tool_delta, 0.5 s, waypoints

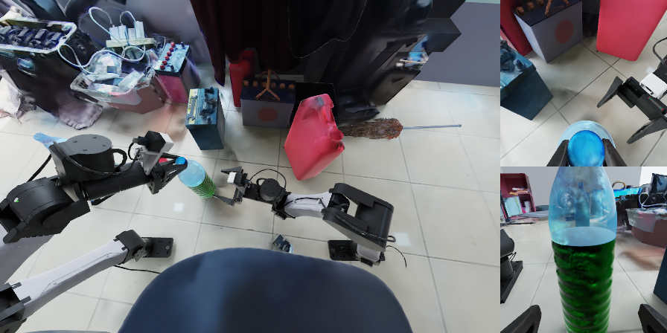R -109 567 169, -97 -3 24, 24 1 97, 90. L -197 415 182, 63 58 52, 63 1 -78, 29. Camera 725, -1 92 38, 100 1 0

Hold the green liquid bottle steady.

L499502503498500500496
